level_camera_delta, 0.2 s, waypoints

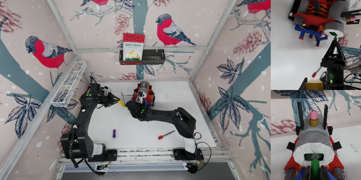R 34 700 504, 24 22 95, 97 0 -25, 13. L -147 645 443, 69 62 37, 62 -77 13, 19. Camera 897, -2 77 64, 100 2 0

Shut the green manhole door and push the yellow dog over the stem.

R498503501502499499487 L500500500500500500487
